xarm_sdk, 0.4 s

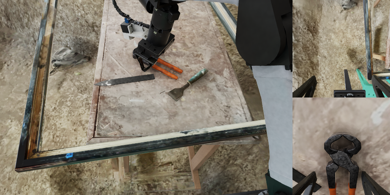R 435 -122 14, 7 10 -99, 77 -63 -1, 75. L 274 354 294, 44 0 -90, 1 -100 1, 93. Camera -16 -19 468, 56 -13 -82, -13 -99 6
right.set_servo_cartesian([434.7, -121.9, 14.1, -179.3, -7.0, 50.5])
right.set_gripper_position(685)
left.set_servo_cartesian([273.8, 354.4, 293.7, 179.3, -25.8, 1.0])
left.set_gripper_position(850)

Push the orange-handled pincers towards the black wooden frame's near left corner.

right.set_servo_cartesian([437.5, -120.6, 8.9, -179.4, -8.8, 50.6])
right.set_gripper_position(674)
